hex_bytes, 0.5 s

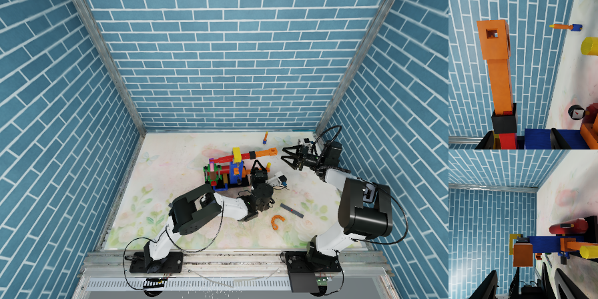R 264 640 509, -90 11 43, 12 99 1, 55. L 141 673 466, 1 0 100, 9 100 0, 53. Camera 861, 0 77 64, 100 1 0

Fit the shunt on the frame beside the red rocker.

8017FD7FC8047FE7FA68A7FA7EE7FD8098108036D2
